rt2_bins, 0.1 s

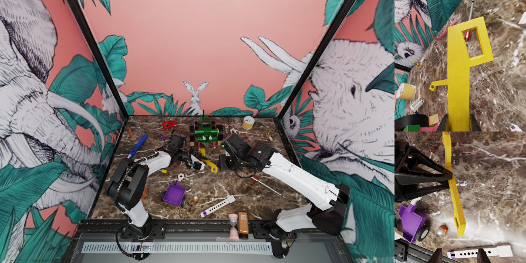R 226 -53 219, 32 32 -89, 13 -95 -30, 32. L 297 17 132, 1 -91 -41, -65 30 -70, 18. Camera -118 71 880, 63 -2 -77, 0 -100 2

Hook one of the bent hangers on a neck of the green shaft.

0 128 128 128 128 128 128 166 125 124 130 123 123 123 255
